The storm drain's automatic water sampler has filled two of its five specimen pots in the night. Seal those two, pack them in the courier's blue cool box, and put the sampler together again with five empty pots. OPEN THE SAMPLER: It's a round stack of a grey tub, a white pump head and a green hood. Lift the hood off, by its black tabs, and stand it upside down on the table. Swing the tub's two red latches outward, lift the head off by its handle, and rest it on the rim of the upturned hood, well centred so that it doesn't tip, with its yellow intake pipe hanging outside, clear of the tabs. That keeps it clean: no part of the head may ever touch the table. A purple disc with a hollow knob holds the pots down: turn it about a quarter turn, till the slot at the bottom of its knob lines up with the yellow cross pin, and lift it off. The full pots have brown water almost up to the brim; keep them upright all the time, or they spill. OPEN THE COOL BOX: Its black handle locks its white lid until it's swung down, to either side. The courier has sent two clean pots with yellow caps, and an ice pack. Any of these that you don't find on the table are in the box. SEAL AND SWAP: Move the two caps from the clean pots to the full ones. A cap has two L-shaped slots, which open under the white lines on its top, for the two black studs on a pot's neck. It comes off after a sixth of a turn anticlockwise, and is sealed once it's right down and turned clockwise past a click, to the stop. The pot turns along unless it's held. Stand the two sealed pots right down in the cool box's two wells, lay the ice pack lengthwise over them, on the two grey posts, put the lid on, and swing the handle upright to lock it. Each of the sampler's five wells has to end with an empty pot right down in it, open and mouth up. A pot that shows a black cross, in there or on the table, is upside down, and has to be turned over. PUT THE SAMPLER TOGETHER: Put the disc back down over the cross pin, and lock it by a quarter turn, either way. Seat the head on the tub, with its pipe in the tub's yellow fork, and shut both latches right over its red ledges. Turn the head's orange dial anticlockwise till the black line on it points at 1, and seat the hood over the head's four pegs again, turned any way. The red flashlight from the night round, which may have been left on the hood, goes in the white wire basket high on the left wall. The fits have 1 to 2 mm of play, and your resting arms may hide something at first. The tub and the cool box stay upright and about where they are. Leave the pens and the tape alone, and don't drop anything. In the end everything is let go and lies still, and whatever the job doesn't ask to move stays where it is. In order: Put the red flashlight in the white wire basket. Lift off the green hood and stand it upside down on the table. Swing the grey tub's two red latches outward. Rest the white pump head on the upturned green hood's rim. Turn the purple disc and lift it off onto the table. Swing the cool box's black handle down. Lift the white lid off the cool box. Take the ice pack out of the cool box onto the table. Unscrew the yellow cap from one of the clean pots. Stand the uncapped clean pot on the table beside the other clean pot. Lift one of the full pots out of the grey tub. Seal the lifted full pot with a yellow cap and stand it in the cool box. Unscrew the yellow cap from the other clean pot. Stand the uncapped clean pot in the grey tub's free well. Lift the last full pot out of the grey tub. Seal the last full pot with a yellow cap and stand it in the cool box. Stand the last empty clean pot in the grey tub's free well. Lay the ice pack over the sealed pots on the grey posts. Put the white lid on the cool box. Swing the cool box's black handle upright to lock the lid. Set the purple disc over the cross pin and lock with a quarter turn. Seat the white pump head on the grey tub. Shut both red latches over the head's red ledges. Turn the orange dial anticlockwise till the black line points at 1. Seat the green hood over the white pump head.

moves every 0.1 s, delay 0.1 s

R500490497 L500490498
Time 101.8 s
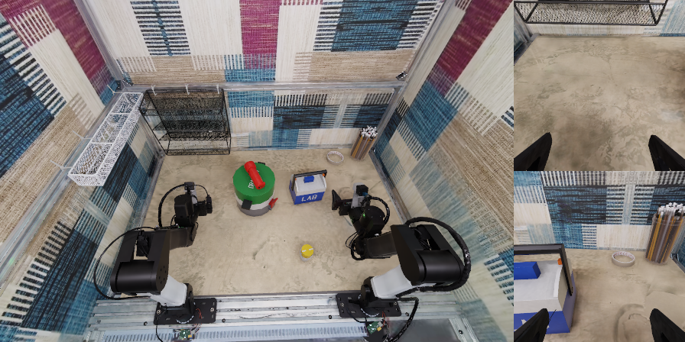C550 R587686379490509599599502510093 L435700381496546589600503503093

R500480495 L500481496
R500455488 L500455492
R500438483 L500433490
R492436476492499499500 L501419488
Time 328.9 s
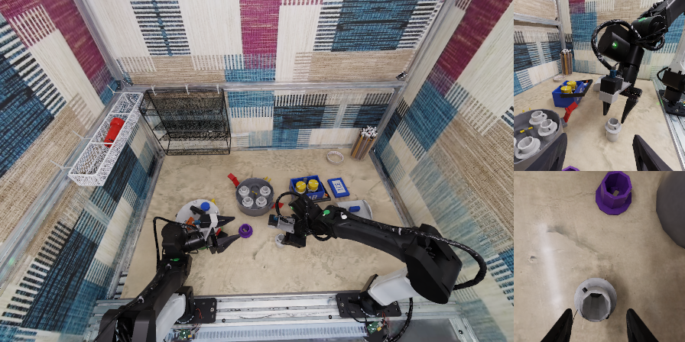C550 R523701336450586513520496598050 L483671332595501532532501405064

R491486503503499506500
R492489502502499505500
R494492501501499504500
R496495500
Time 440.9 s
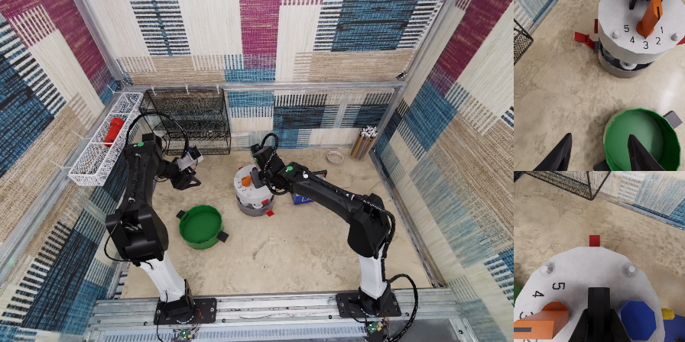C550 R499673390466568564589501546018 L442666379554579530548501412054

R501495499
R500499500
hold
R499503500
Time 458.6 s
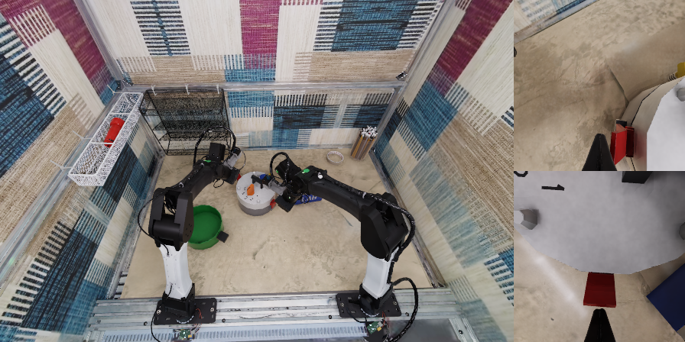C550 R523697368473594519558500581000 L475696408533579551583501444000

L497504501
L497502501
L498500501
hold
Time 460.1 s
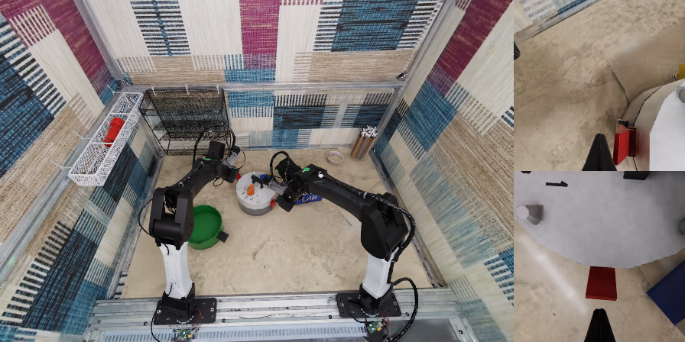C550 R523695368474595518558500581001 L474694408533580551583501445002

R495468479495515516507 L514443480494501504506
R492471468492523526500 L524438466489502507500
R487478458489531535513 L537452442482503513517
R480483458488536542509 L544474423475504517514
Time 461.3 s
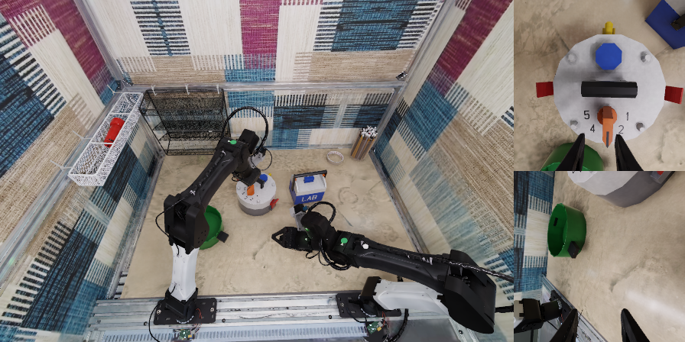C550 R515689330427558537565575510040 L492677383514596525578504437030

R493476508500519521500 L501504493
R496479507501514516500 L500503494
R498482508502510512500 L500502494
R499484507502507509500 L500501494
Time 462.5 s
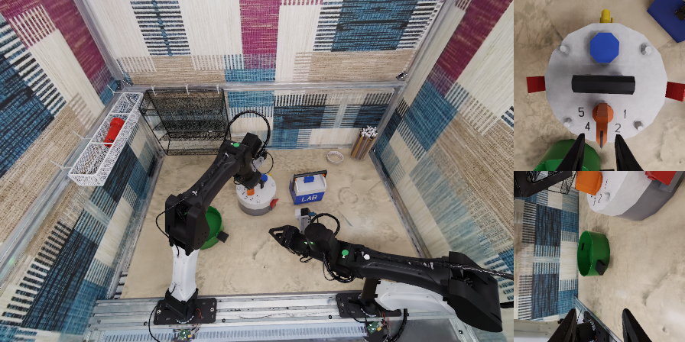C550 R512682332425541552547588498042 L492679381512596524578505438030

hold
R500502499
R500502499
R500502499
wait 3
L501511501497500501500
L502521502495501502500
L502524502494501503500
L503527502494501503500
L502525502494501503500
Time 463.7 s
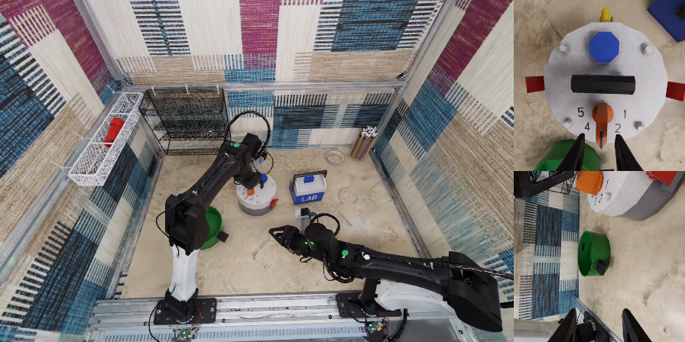C550 R512682332425541552547588499042 L492680381511597522578505438030

L502519502495501502500
L502515502496501501496
L502513502497500501500
L502511501497500501500
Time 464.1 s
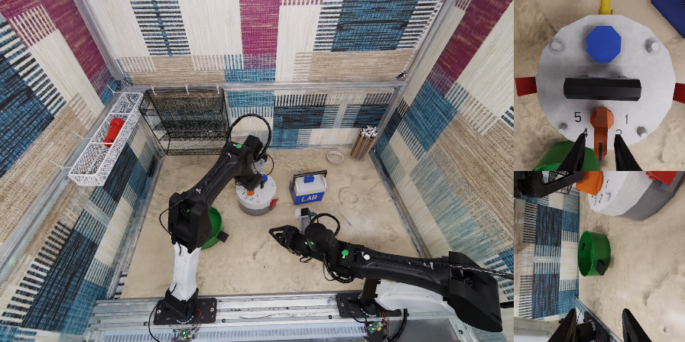C550 R512682332425541552547588499042 L492683381510597520578505438028

L501511501497501501500
L502511501497501501500
L501509501
L501506501499500501485
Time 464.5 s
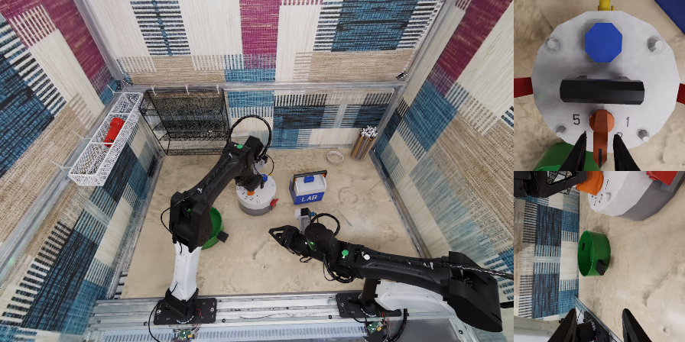C550 R512682332425541552547588499042 L492685381509598519578504438027

L500500501500500500485
L500498501500494498492
L500498501499487497500
L500498501498476495500
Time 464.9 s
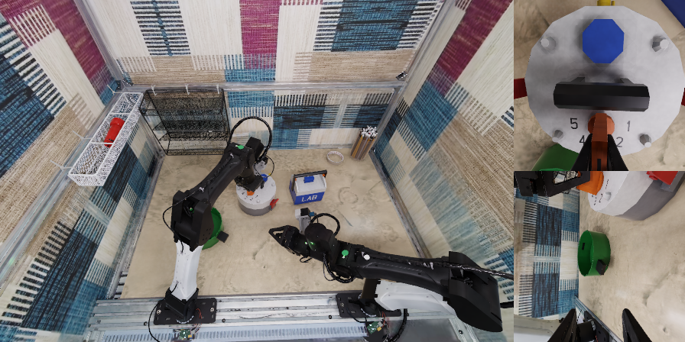C550 R512682332425541552547588499042 L492687381509598517579504439013

L500498501497467493500
L500498501496455491500
L500498501495446489500
L500498501494438487500
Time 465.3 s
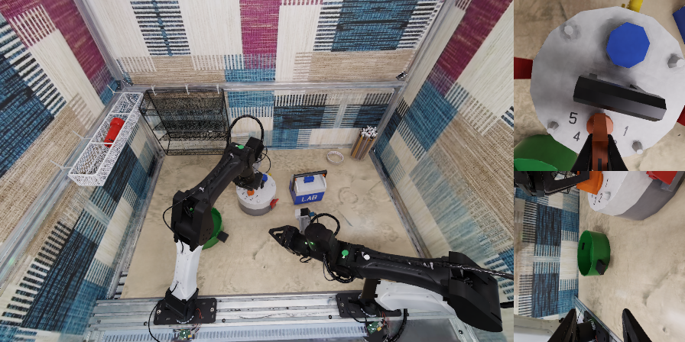C550 R512682332425541551547588499042 L492687381509598517594498465013

L500498501494432486500
L500498501494431485500
L500498501494432485500
L501499501495439486500
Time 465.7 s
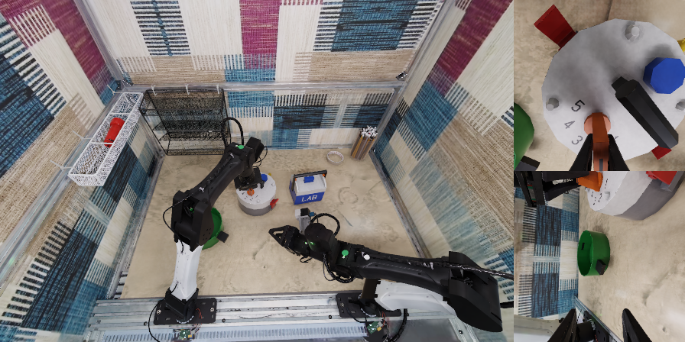C550 R512682332425541551547588499042 L492687381508598518596487524015

L501499500495446487514
L501499501496455489500
L500499500497463491495
L499499499498475495487
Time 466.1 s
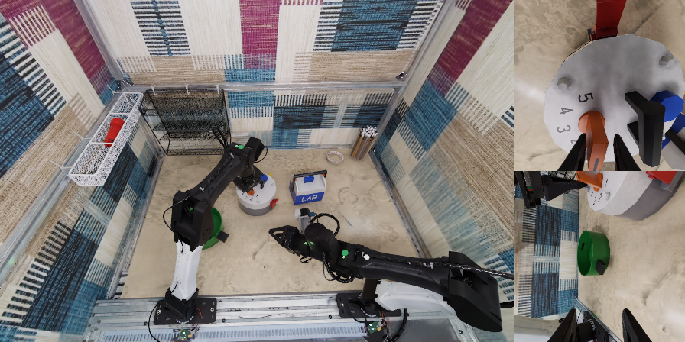C550 R512682332425541551547588499042 L493686381510598518571480567025

L499499499499485496493
L499499500500491497500
L499499500500495498500
L499499500500496498516
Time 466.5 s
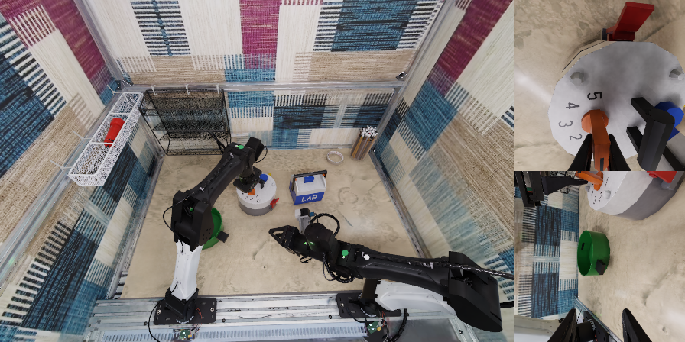C550 R512682332425541551547588499042 L493687381510598518560480577016

L499499500501497499516
L499500499500498499509
L498499497
L498497498
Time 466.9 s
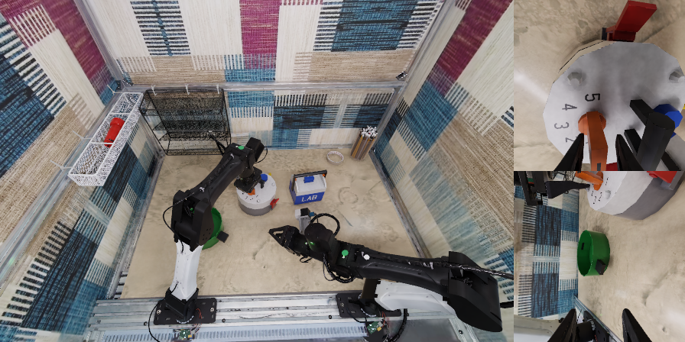C550 R512682332425541551547588499042 L494687382511598518558479579031

L499496498
L499496498
L499496498
L499497498
L499498499
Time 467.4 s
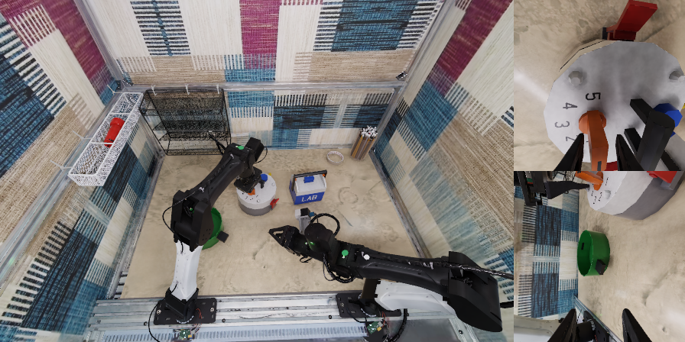C550 R512682332425541551547588499042 L494687381511598519557479579031

hold
hold
hold
R490507501499500502500 L500491499502500499500
R480513502498500505500 L499482499504500498500
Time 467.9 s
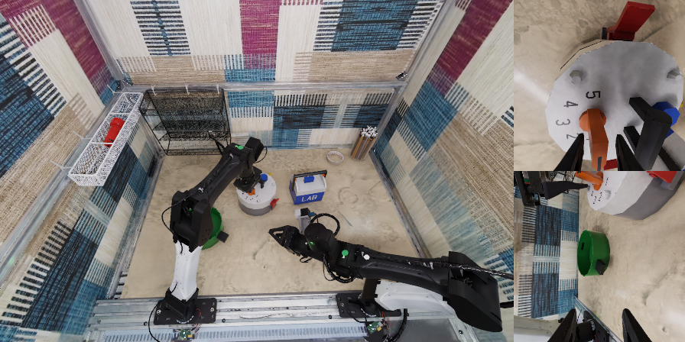C550 R512683332425541551548588499042 L494686381511598519557478579031

R457527503497500512500 L496469496507501497500
R440531506496501520500 L494461495510502496500
R426529509497502527500 L477464485511510500505
R420516514498503534500 L461472477512518505505
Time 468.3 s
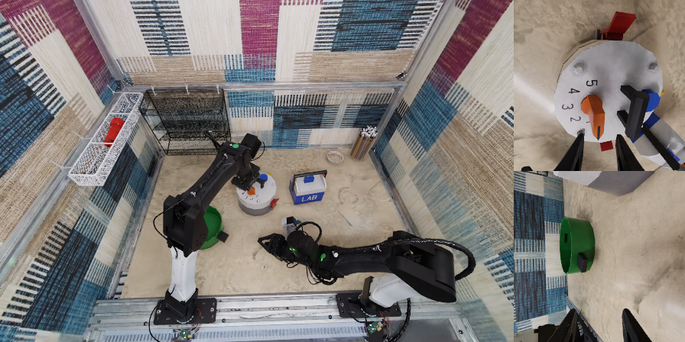C550 R501703330424548545550586493042 L492677379515596525557471577033

R424489519502504537500 L444481470513526510508
R434473519503505536500 L438483471515531512506
R457476515502504525500 L437483472516535514509
R468478515501504518500 L438483473517538515506
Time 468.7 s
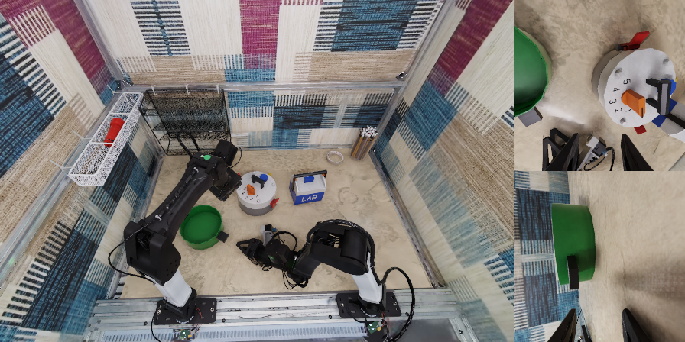C550 R480712332416531544529595490042 L473670366514594532574469560043

R478482514501503512500 L439485473516540515508
R484487513501503508500 L440486471515541516506
R489492510500503505500 L441486470515543516509
R492494509500502504500 L443487467514544517506
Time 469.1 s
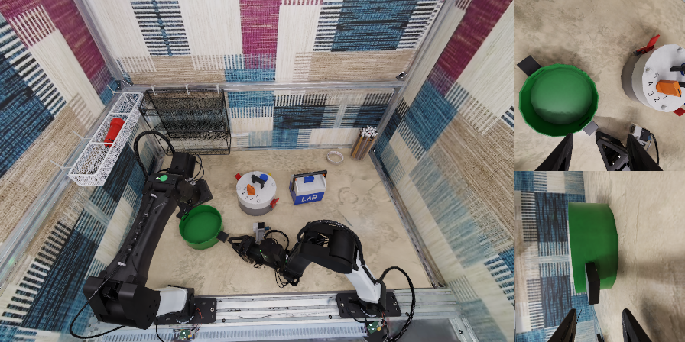C550 R473709335414522545520598491042 L450664354512589543591473530054

R495495508500502503500 L444488465513545517509
R497497507500502503500 L446489464512547517506
R497498507500502502500 L458492469510544514506
R497498507500502502500 L469492475510542511500
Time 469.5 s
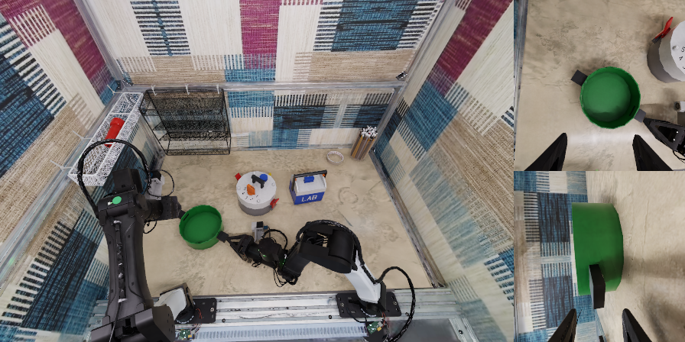C550 R472708335413521546519598491042 L426660341511586549599487500064

R497496507500502503500 L482489485510537508500
R498497506500502502500 L488489492509531506500
R500498504 L494491497508525504500
R500498503 L496493499507519502500
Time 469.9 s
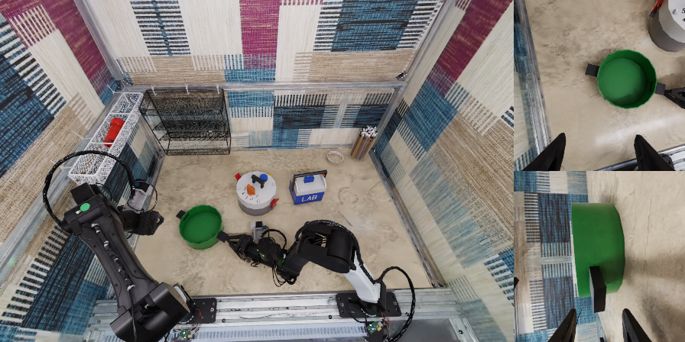C550 R471708336413520546518598491042 L416658334517585550596497473066

R500497502 L497494501505513501500
R500498502 L498495503504510500500
L499495505504507499500
L499495506504505498500
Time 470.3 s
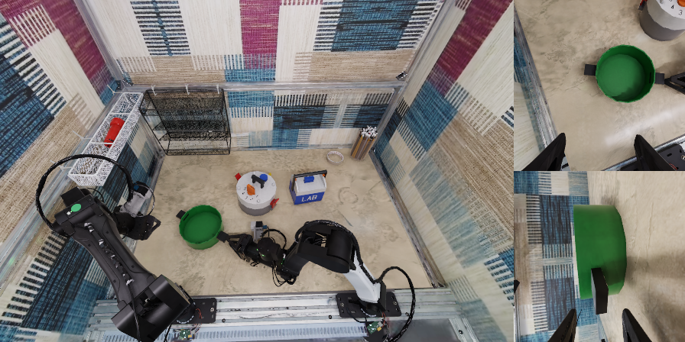C550 R471707337414519547517598491042 L415658332520584550592501462066

L499496507503503498500
L499496507503503498500
L499496507503502498500
L499497506502502498500
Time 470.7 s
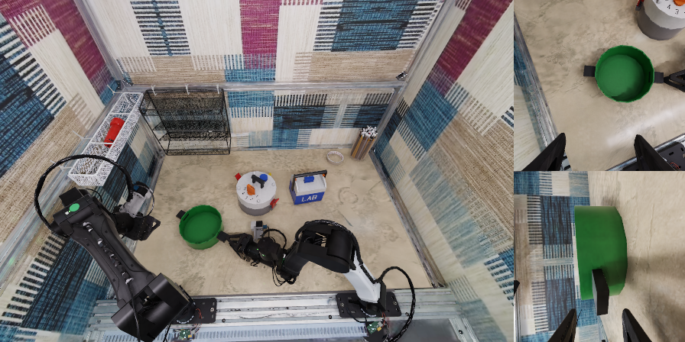C550 R471707337414519547517598491042 L415657333522584551591501459066

L499498504
L499498502
hold
hold
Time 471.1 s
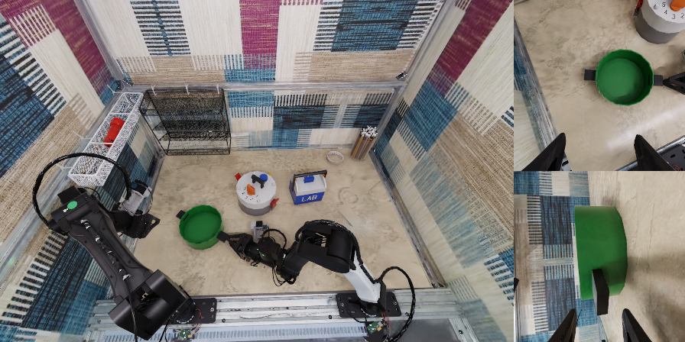C550 R471707337414519547517598491042 L415656334523582552591501458066

hold
hold
R496501502
R491501504
R485502507500501500500
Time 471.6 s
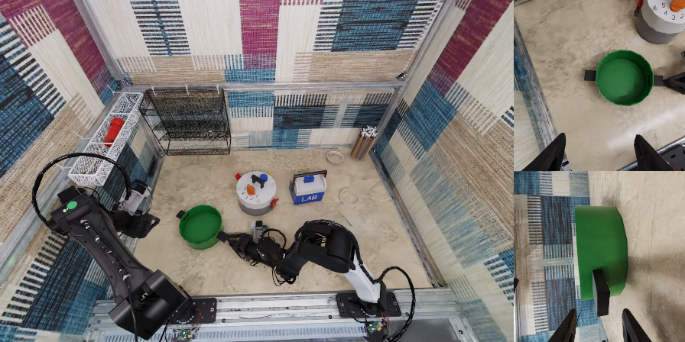C550 R470707337414518547516598491042 L415656334523582552591501458066

R482505509
R485508508
R489510505498501497500
R495510503498501497500
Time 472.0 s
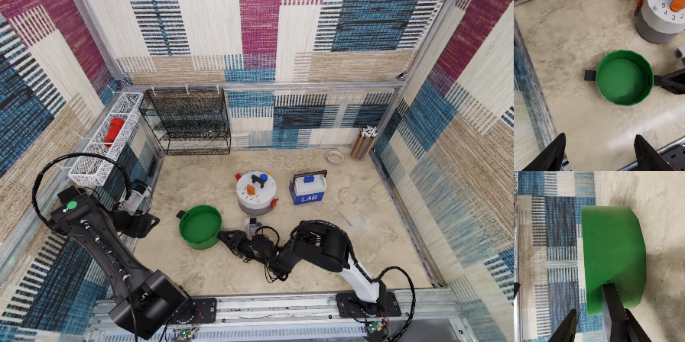C550 R464706340413515548513599492042 L415656334523582552591501458066

R497509502498501497500
R499508501498500497492
R500507500498500497492
R500506500498500497495
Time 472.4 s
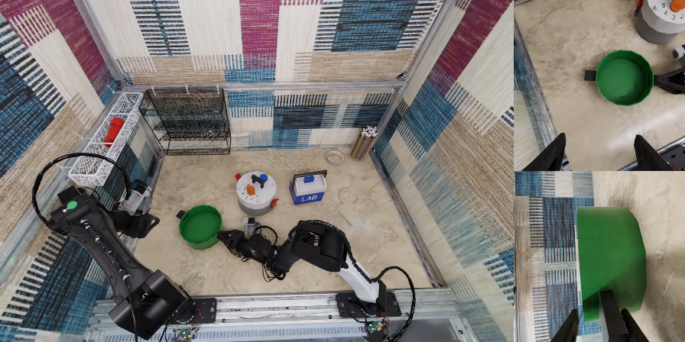C550 R463707341414516548514599491037 L415656334523582552591501458066

R500506499
R500505499
R501504499
R500498499502500503479
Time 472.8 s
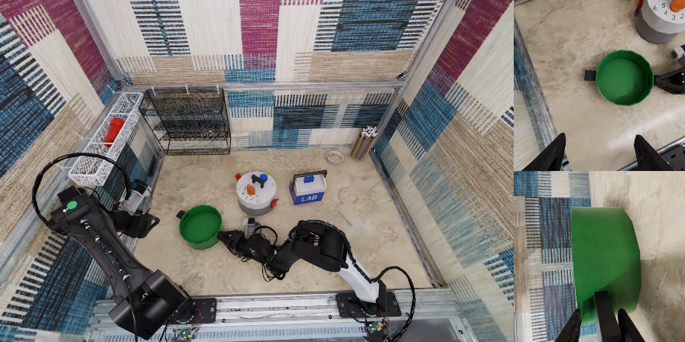C550 R463708341414518548516598490034 L415656334523582552591501458066

R500494499504500507479
R500491499506500510475
R500488499506500511484
R502495499504500505487
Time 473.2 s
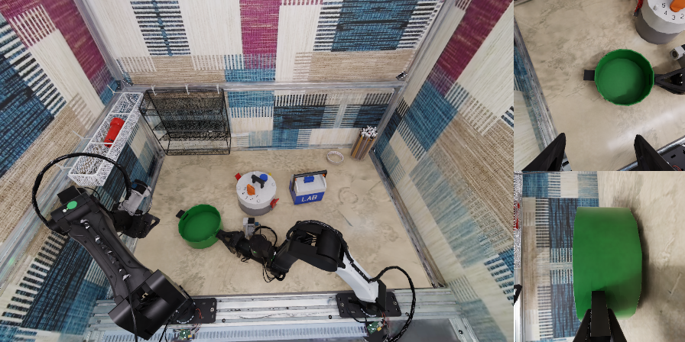C550 R462706341413511549508599493013 L415656334523582552591501458066

R503499498502500502488
R502497498502500501488
R502497498
R502497498
R502497499
R502497499
R503498499
R502497499
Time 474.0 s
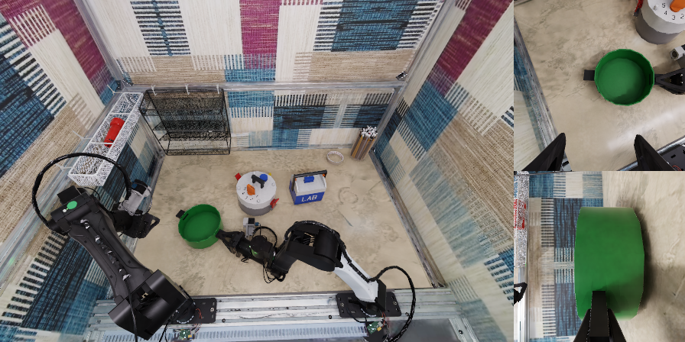C550 R462706341413508549506600495012 L415656334523582552591501458066

R501497500
R500497500
R500497500
R500497501
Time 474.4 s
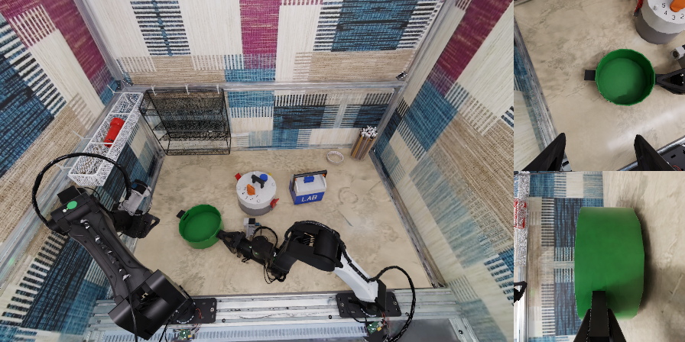C550 R463706341413508549506600496012 L415656334523582552591501458066

R500497501
R500497501
R500497500
R500497500
R500497500
R500497500
R500497500
R499497500
R499497500
R499497500
R499497500
R499497500
R499497500
R499497500
R499489501501499502490
R498482501501499504490
R497470501502499506490
R497458500503499507490
R499440503509501503490
R501422506515504499490
R506410513528509489490
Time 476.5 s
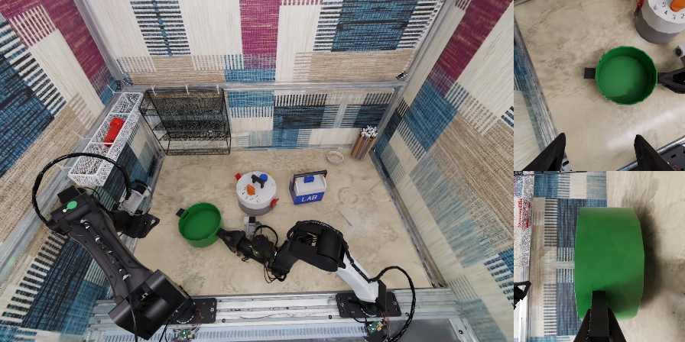C550 R463701342414506550507600499012 L415656334523582552591501458066

R511410519538514480490
R515423522544518470490
R515435523545520464490
R516448522545520459490
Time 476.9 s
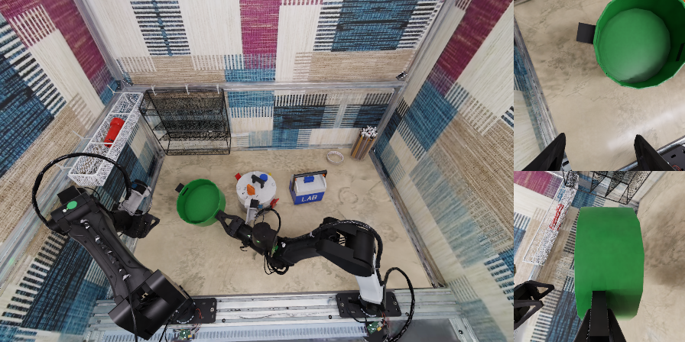C550 R466675348421499562523592531012 L415656334523582552591501458066

R517454519544520456490
R520461517543520454490
R521463516541520453490
R523464515539520452490
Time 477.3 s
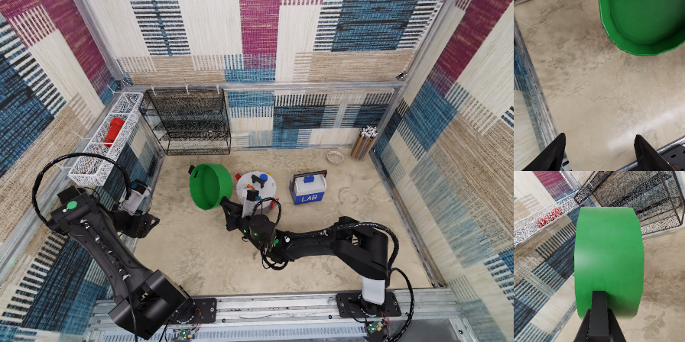C550 R471666355435500576564554555012 L415656334523582552591501458066

R524462514537520452490
R526460512535520451490
R527459510533520450490
R529461509529520448490
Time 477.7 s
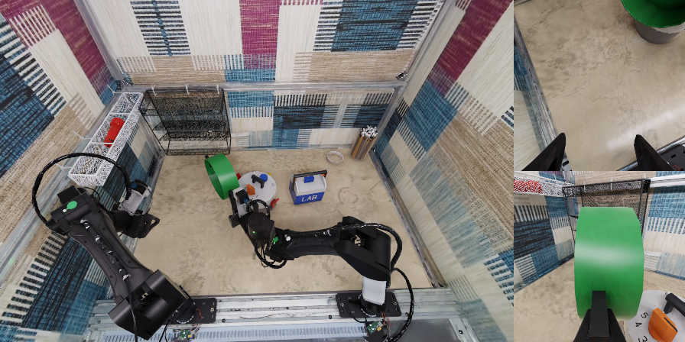C550 R478664360451501587587496549012 L415656334523582552591501458066

R530463508527520447490
R531473506523520446490
R531482505520520445490
R531495503517520444490
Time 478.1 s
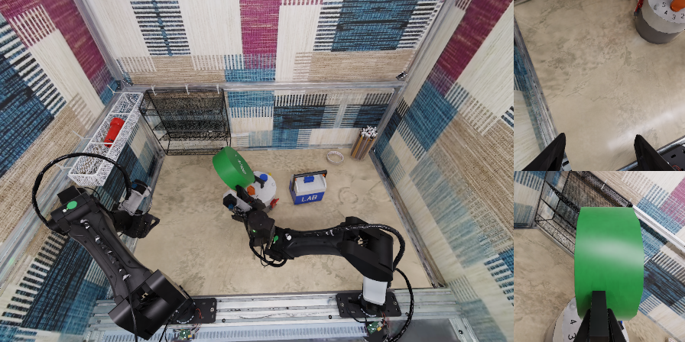C550 R486661364468500595576440525012 L415656334523582552591501458066

R531506502514520444490
R529522500510520447490
R526537500507519448490
R518544499504514459490
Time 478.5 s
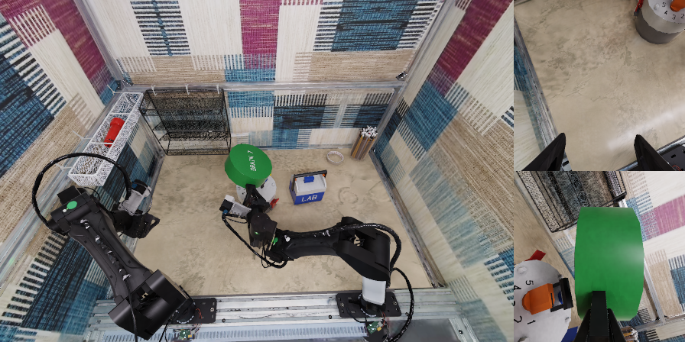C550 R495663366488497599537407502012 L415656334523582552591501458066

R513542498503509470490
R507531497502505483490
R503522497502502493490
R500514498
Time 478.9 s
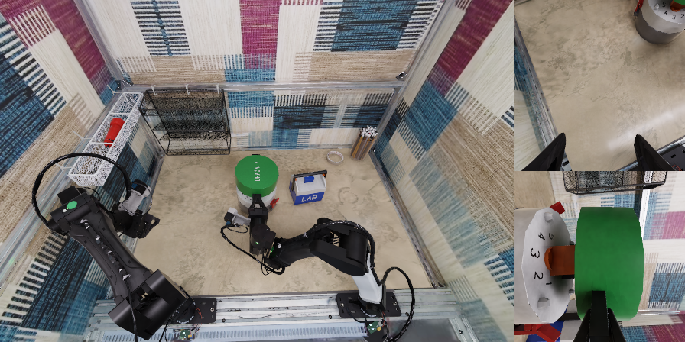C550 R500678366498497600506400497012 L415656334523582552591501458066

R499511498
R498509498
R497508498
R497507498499498498490
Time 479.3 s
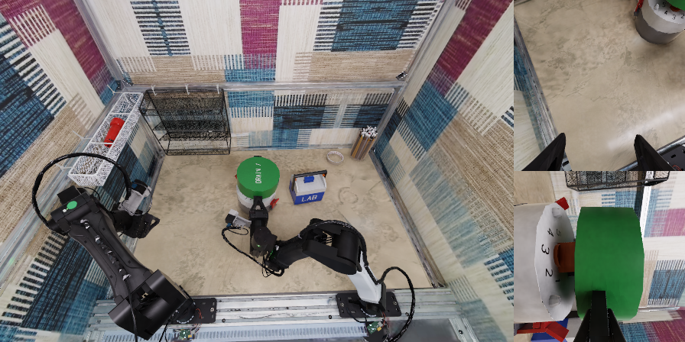C550 R500681365499495600507400496012 L415656334523582552591501458066

R497506498499498497490
R497506498499498497490
R496506498499498497490
R496507498499498497490
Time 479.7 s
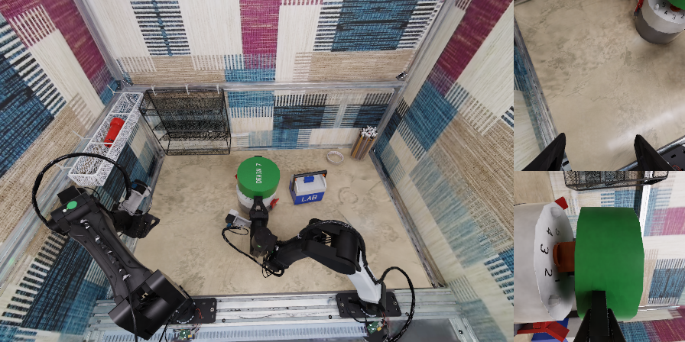C550 R501681365500495600508400495012 L415656334523582552591501458066

R496506498499498497490
R496505499499498497490
R496503499499498498490
R496502499
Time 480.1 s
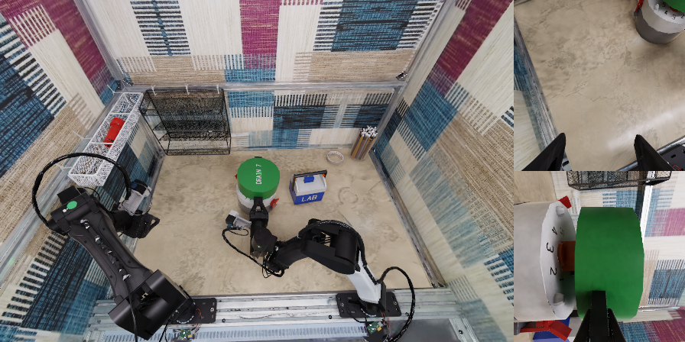C550 R501682365499496600506400496012 L415656334523582552591501458066

R497501499
R498500499
hold
hold
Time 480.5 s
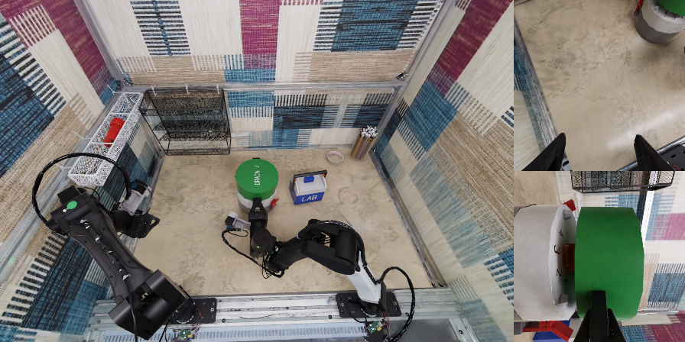C550 R500683365498496600504400496012 L415656334523582552591501458066

R501498500
R501498500
R501498500
R501497501
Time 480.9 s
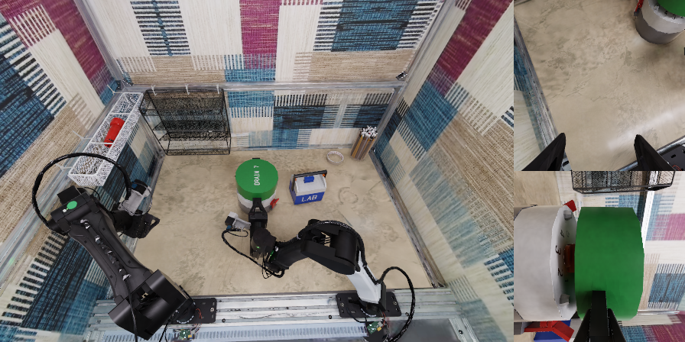C550 R500683365497497600504400497012 L415656334523582552591501458066

R501497500
R501498500
R500497501
R500497501
R500497501
R500497500
R500497501
R500497501
R500502501500500499490
R500508501
R499511500499500497490
R499515500499500497490
R499516501499500496490
R499517501498500496490
R499513501499500497490
R499511501
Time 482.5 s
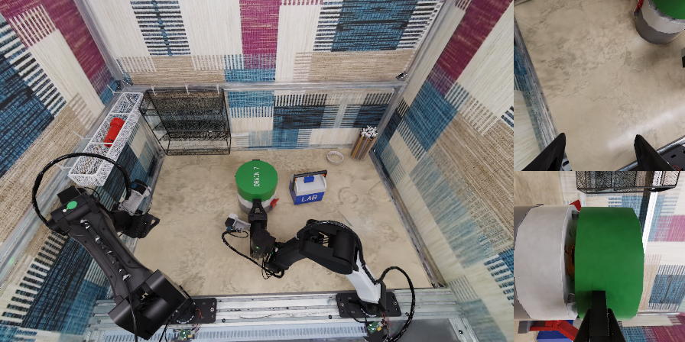C550 R499685365497497600503400497012 L415656334523582552591501458066

R499510501
R499510501
R499508501
R499508501
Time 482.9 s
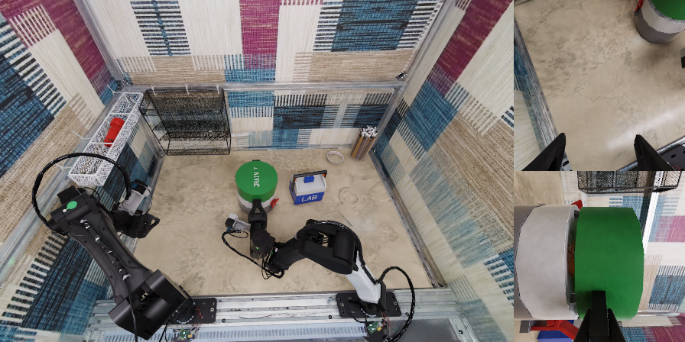C550 R499686365497498600502400498012 L415656334523582552591501458066

R499506501
R499502501
hold
hold
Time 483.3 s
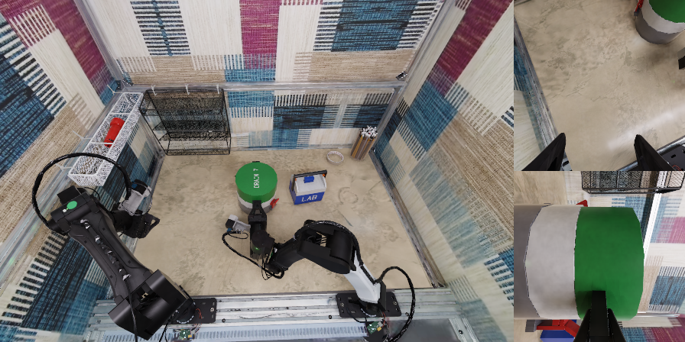C550 R499687365497498600501400498012 L415656334523582552591501458066

R499500500500499500518
R500500500500499500518
R500501499499500500515
R501503499
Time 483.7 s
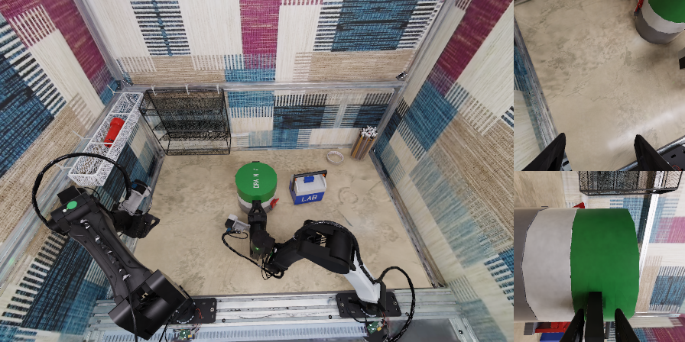C550 R499687365496497600503400497029 L415656334523582552591501458066

R502504492
R502504484498501497500
R503502473498501497500
R505499465498501497500
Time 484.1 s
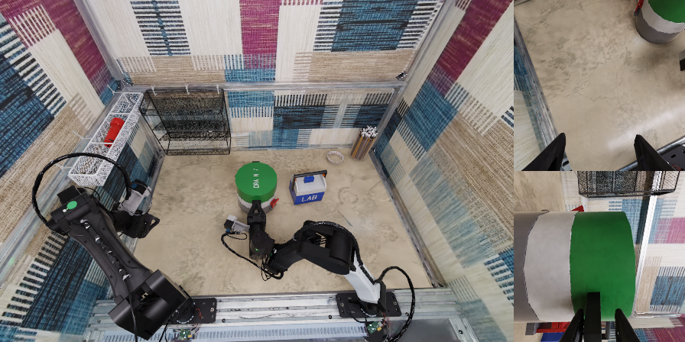C550 R498686363495497600503400497029 L415656334523582552591501458066

R508479468499502497518
R511456475499503498518
R512442483500504499522
R512444487499504498513
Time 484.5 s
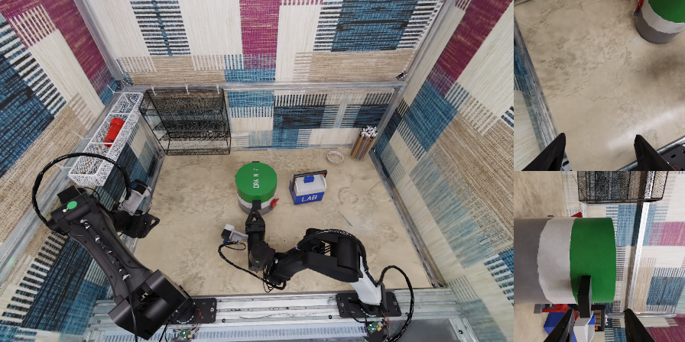C550 R497680354493497600505400497049 L415656334523582552591501458066

R510463490498503494513
R506477492497503491507
R505486494497502490507
R505487494498502492500
